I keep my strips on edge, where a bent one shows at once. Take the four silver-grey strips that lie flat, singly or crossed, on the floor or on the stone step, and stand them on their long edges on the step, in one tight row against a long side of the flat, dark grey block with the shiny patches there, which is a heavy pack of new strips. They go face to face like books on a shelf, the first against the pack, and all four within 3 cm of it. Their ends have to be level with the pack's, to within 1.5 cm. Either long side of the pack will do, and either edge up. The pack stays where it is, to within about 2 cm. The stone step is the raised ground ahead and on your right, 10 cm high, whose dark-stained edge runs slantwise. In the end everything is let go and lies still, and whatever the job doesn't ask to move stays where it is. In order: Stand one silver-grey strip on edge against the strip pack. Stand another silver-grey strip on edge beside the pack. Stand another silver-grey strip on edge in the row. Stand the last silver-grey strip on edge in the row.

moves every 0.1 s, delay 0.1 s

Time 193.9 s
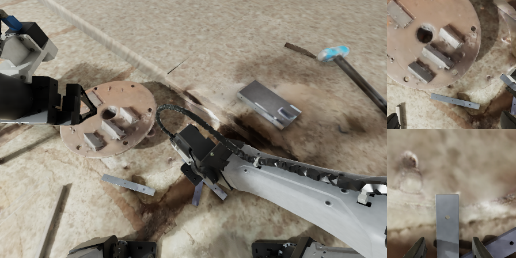C560 R496629292476594523569500572046 L438559299502589545600499498093

R500502499
R500503500
R500503500
R500502500500500500460
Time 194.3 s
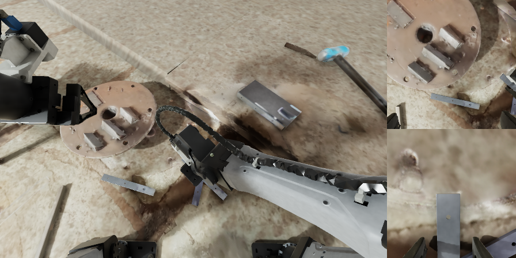C560 R496630292477595522569500573046 L438559299502589545600499498093

R500501500501500500460
R500500501501500500475
R500499501501500500480
R500493501501500500480
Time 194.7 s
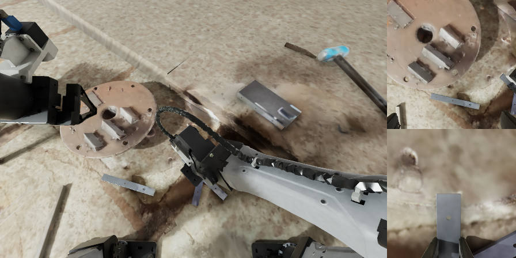C560 R496630292477595522569500573021 L438559299502589545600499498093

R500488501500500500480
R503471503501500499490
R505455506502501499490
R516440522507502497490
R525429538512503496490
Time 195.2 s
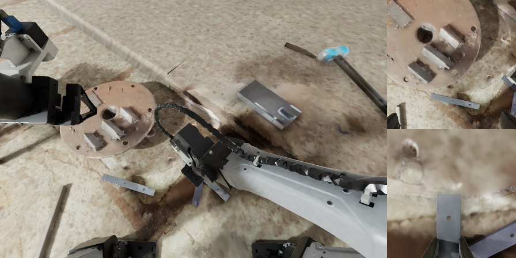C560 R498627291479596520568499573021 L438559299502589545600499498093

R537430549515504492490
R546435552516504489490
R550439549516504486490
R551439548516503486490
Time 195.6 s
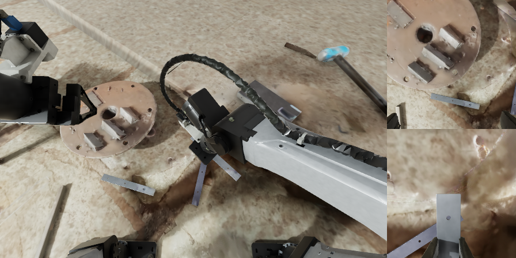C560 R506610305486594531570488570021 L438559299502589545600499498093

R551439550517503485490
R552441553518503485490
R549457550517503485490
R546474546515503485490
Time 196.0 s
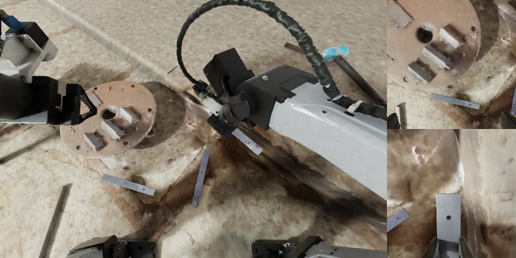C560 R521595320498590544570470565021 L438559299502589545600499498093

R535490535511502488490
R524494528510502491490
R513490520509501495490
R509489514508501497490
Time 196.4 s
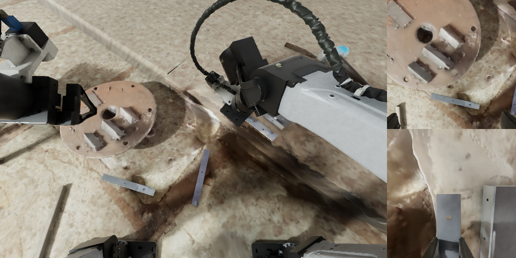C560 R530595327508587548567460562021 L438559299502589545600499498093

R508488511507502498490
R508489510506503498490
R508488509506503498490
R508488509506503499490
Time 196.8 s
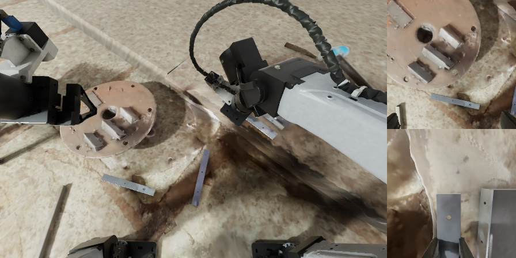C560 R530595329508586551565457562021 L438559299502589545600499498093

R507488508505503499490
R505490506504502500490
R502491503503501500490
R499492502
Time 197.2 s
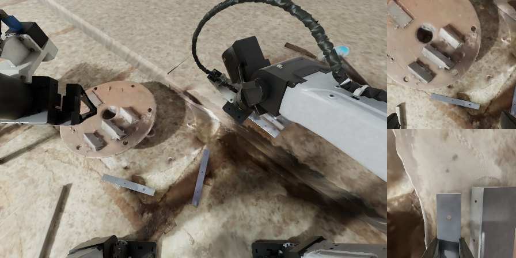C560 R532594330511584552566454560021 L438559299502589545600499498093

R499492502
R499493501
R498493501
R498494501
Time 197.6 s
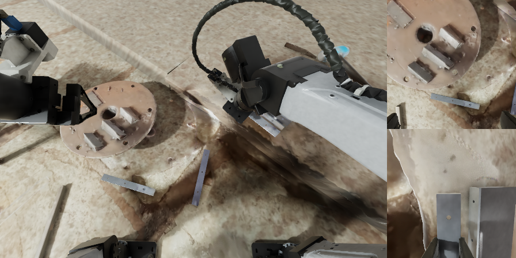C560 R532594331512584553566454559021 L438559299502589545600499498093

R499495500
R499496500
R500498499
hold
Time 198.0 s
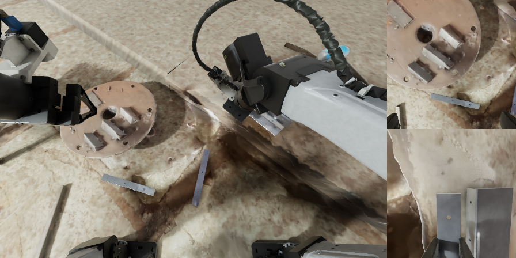C560 R532593331511583554566453558021 L438559299502589545600499498093

hold
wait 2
R503496506505501497490
R506492513510502493490
R508491517516503489490
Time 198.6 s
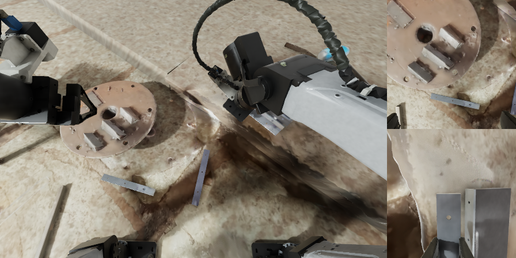C560 R532592331511583555566453558021 L438559299502589545600499498093

R509493516518504485490
R509501511518503483490
R507505508517502481490
R507508507516502482490
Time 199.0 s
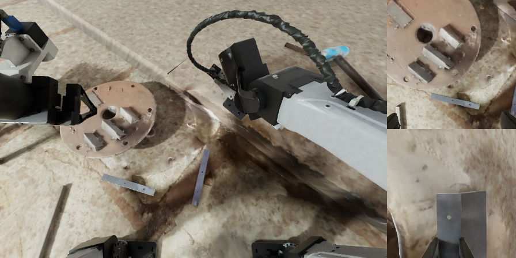C560 R535590336521572566561437549021 L438559299502589545600499498093

R506507508516502484490
R508511507512501487490
R511516506509501488490
R512516506505501491490
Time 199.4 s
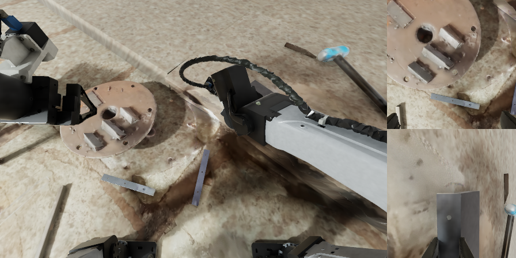C560 R536594336531560574549424541021 L438559299502589545600499498093

R511516507503501493490
R511515509502502496490
R514518509501503496490
R515522506499503496490
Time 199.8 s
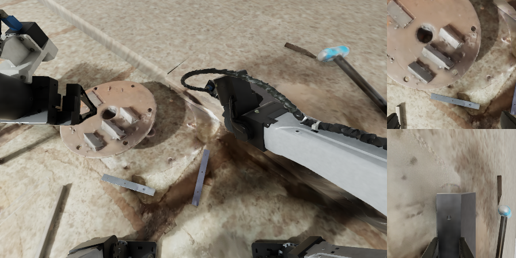C560 R538595338533554577545419537021 L438559299502589545600499498093

R513525503497502495490
R509523500496502496490
R506520500497501497490
R504519499497501497490
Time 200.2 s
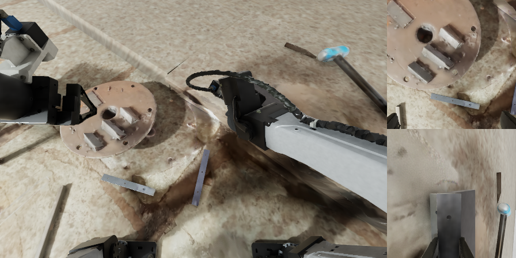C560 R541597339535553577545418537021 L438559299502589545600499498093

R504518499497501497490
R504519499497501497490
R504519498497501497490
R504517498497501498490
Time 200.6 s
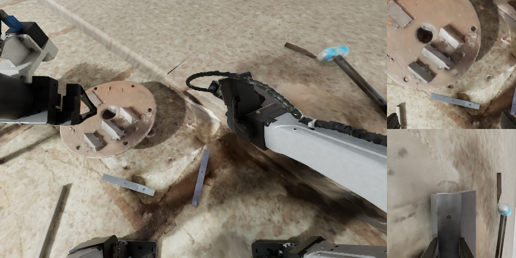C560 R541598340535554577544418537021 L438559299502589545600499498093

R504509499
R502501500
hold
hold
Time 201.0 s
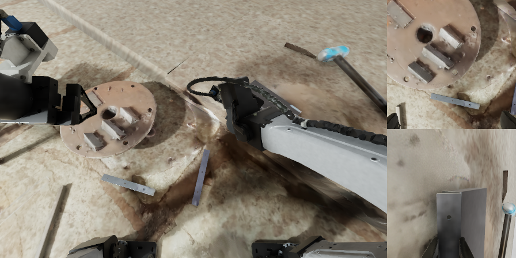C560 R542602339536555575543419539021 L438559299502589545600499498093

hold
R499505497497500501514
R498511493493499503507
R498511493489498506513
R498513492485497509505
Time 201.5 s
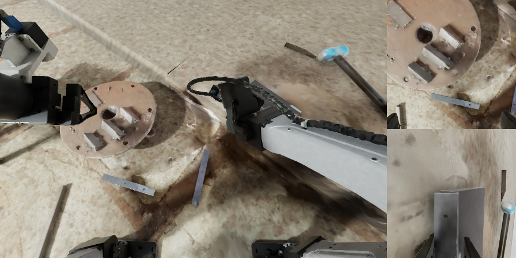C560 R542601339537555575543418538030 L438559299502589545600499498093

R498512493482497513513
R498513492481497515510
R499513492480497516515
R498513492479497517510
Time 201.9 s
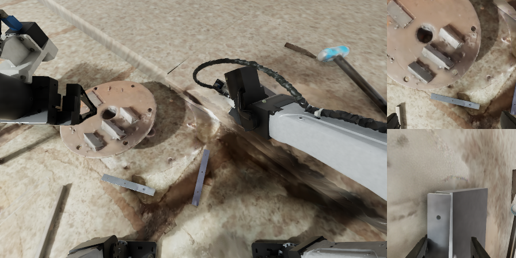C560 R543600340532563571549425544043 L438559299502589545600499498093

R498513492479497517514
R497513492479498517509
R498513493480498517514
R498512493480498517510
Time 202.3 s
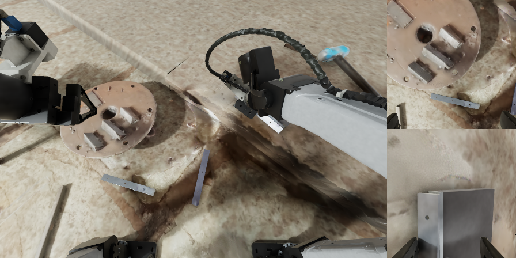C560 R545600342522575563559438553061 L438559299502589545600499498093

R500511494481499517513
R500510495482499516508
R501508496484500514509
R501505498486500512506
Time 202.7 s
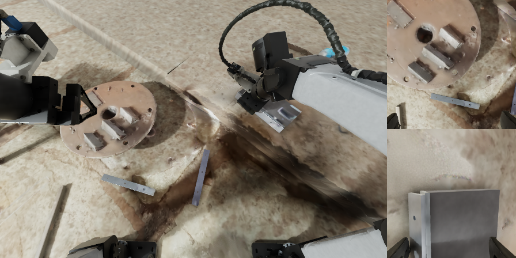C560 R548600344511585552567455559079 L438559299502589545600499498093

R499502498489500510506
R498501498491499509500
R499500500494500508500
R500500501495500507500
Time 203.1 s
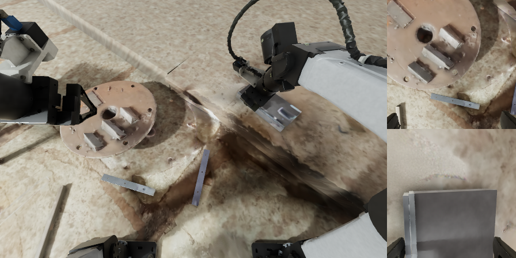C560 R550600346505588547570463561086 L438559299502589545600499498093

R500502501496500505500
R501502501497500504500
R501502501498500503500
R500502501498500503500
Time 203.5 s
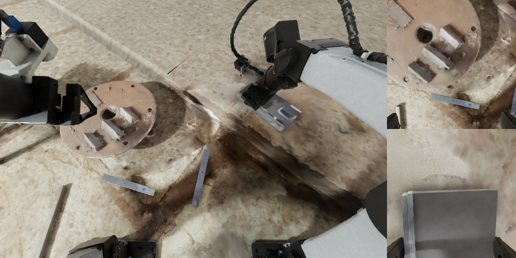C560 R550600346503589545571466562086 L438559299502589545600499498093

R500502501498500503500
R500502501498500503500
R500502501498500503500
hold
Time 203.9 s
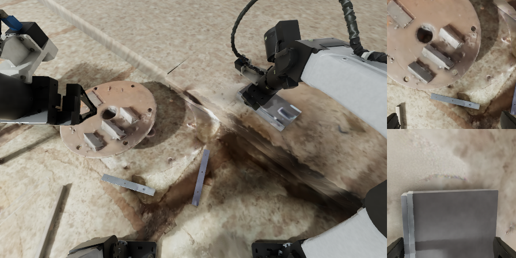C560 R550600346502589545571467562086 L438559299502589545600499498093

hold
hold
hold
hold
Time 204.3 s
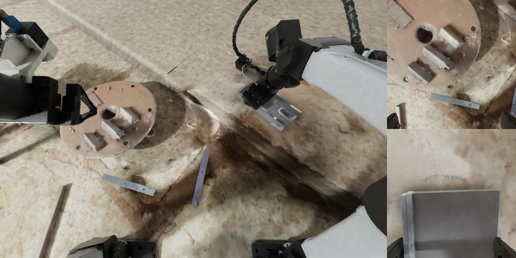C560 R550600346501590543572469563086 L438559299502589545600499498093

hold
R497499498
R494497494
R490495491
R486493487
R485487484
R483482482
R485463481
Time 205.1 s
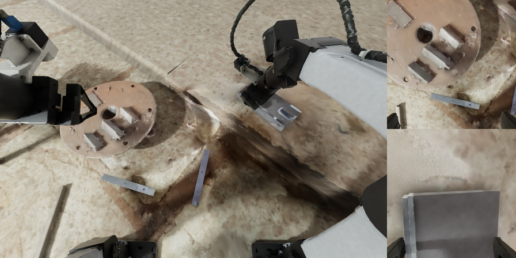C560 R549600346503590544572468562086 L438559299502589545600499498093

R487445480
R476447462498509504460
R465464440495518507460
R455494417490526509479
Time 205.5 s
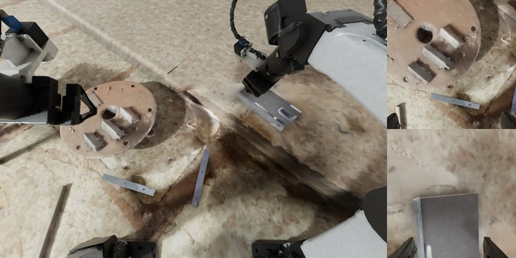C560 R544586345503588548575466557057 L438559299502589545600499498093

R454513411488531511500
R461529413489535511500
R466535419491538511500
R469540425494538511500
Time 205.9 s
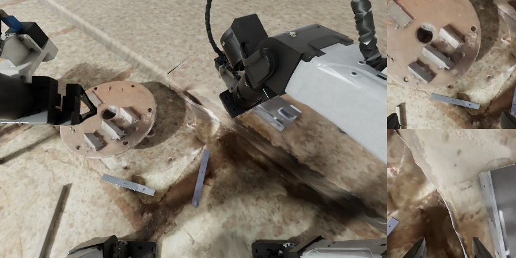C560 R526590322504592539589479540046 L438559299502589545600499498093

R469542430497538512500
R471545435499537512500
R471547440501537512500
R474543447502534512500
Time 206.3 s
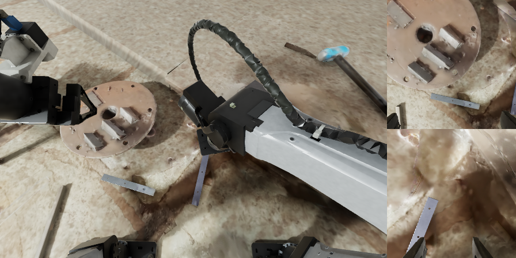C560 R513606300508594532598488512046 L438559299502589545600499498093

R476540453503532511500
R484531466503526508500
R492525474502520505500
R501515484501514502500
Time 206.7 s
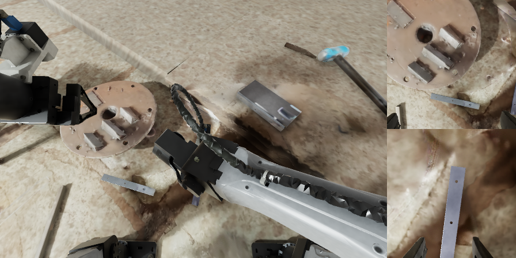C560 R503617288505594533599499487046 L438559299502589545600499498093

R507508489500509499500
R510505491499504497500
R512505490499502495500
R512505489499501495500
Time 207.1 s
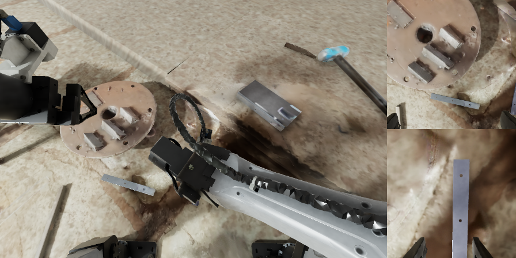C560 R501619287504594535597504478046 L438559299502589545600499498093

R512505489498500495500
R511504490498500495500
R508502493499499496500
R505500495
